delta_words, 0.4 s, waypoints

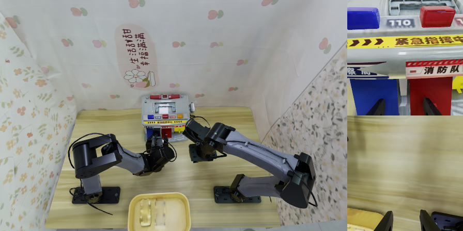R 106 770 291, -13 99 10, 98 11 14, 35. L -69 837 430, 3 29 96, 100 -1 -3, 50. Camera 898, 0 84 55, 100 0 0

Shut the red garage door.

R right 0 tipaway 0 open 1 L down 14 away 18 tipnear 1 ccw 3 tipleft 1 open 1
